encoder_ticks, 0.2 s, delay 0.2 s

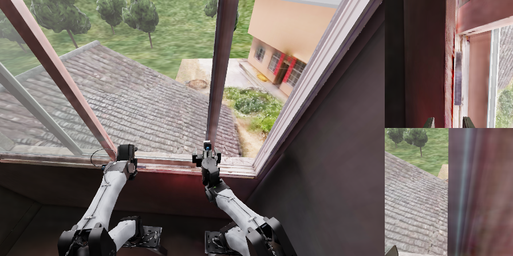R joints 29 66 28 29 24 2, 355 -91 226, 99 8 -13, 9 -100 3, 92. L joints 9 63 49 -46 -16 -83, 259 298 148, 42 35 -84, 89 2 46, 26. Camera -99 -54 841, 70 5 -71, 7 -100 0
2379,2795,2371,2376,2324,2070,92,2150,2766,2603,1522,1864,1106,26

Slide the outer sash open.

2624,2996,2534,2420,2467,2096,92,2150,2766,2603,1522,1864,1106,26
